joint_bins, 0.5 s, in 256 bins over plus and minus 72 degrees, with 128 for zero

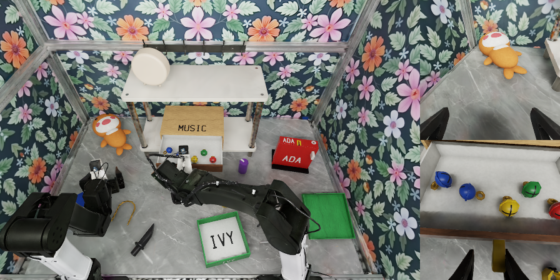R joints 58 109 82 -30 39 44, 338 34 142, 75 3 -66, 4 -100 0, 33. L joints -1 93 14 65 -19 -1, 369 353 98, 92 31 -24, 30 -95 -7, 95. Camera -130 -44 883, 64 -1 -76, 0 -100 1

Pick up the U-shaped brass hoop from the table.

129 128 128 128 129 128 91 128 128 128 128 128 128 255
